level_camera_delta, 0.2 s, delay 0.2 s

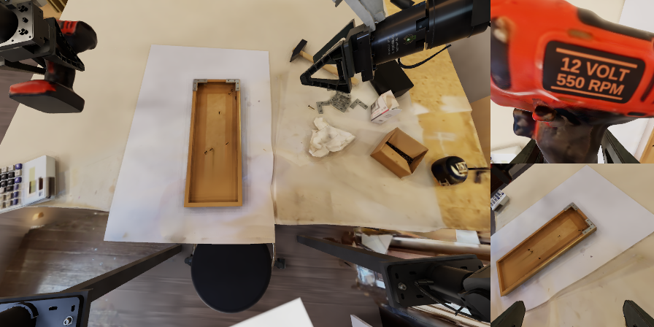R 134 257 264, -74 65 17, 47 31 83, 92. L -338 289 279, 9 98 16, 98 -12 17, 56. Camera 414, 3 96 29, 100 -4 0

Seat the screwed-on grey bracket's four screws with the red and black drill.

R500500501500500500501 L470541471483513511460
